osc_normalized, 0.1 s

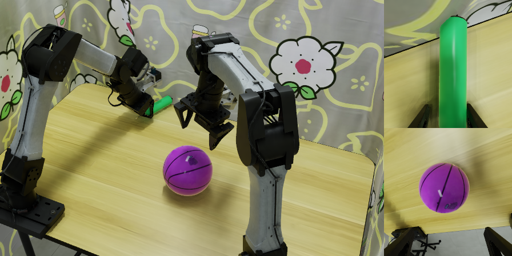R 232 -66 203, -2 17 -99, -35 -92 -15, 91. L 474 219 15, 42 -16 -89, -34 -94 1, 47. Camera -552 -379 907, 72 30 -63, 40 -92 1

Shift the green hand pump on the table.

[0.000, 0.000, 0.000, 0.000, 0.000, 0.000, -0.89, 0.001, 0.008, 0.004, 0.007, -0.001, 0.000, 0.95]
